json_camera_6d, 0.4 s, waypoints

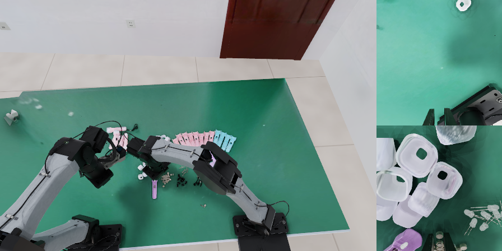R -124 205 910, 0 53 85, 66 -64 40, 12. L -303 194 766, 0 53 85, 75 56 -35, 12. Camera 900, 0 -52 -85
{"right": {"position": [-0.124, 0.205, 0.910], "rotation": [-0.754, -0.555, 0.351, 0.657, -0.640, 0.399], "gripper": 0.012}, "left": {"position": [-0.303, 0.194, 0.766], "rotation": [0.662, -0.634, 0.400, 0.749, 0.561, -0.352], "gripper": 0.012}}

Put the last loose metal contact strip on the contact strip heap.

{"right": {"position": [-0.101, 0.202, 0.876], "rotation": [-0.754, -0.555, 0.351, 0.657, -0.640, 0.399], "gripper": 0.013}, "left": {"position": [-0.303, 0.193, 0.767], "rotation": [0.662, -0.634, 0.400, 0.749, 0.563, -0.349], "gripper": 0.012}}
